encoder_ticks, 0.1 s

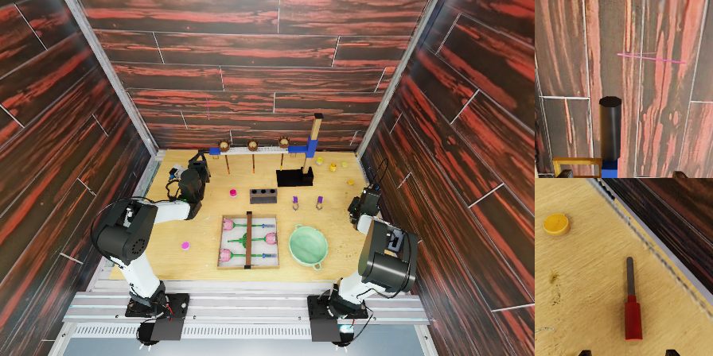R joints -21 90 39 12 10 9, 371 -478 83, 65 -44 -62, -56 -83 0, 40. L joints -17 104 50 55 -21 -90, 503 212 215, 100 7 1, -1 0 100, 54. Camera -112 -47 859, 63 -2 -78, 0 -100 2
1804,3072,2494,2182,2157,2145,40,1852,3232,2616,2670,1806,1022,54

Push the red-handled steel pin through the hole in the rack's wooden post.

1787,3148,2483,2280,2140,2132,40,1852,3232,2616,2670,1806,1022,54
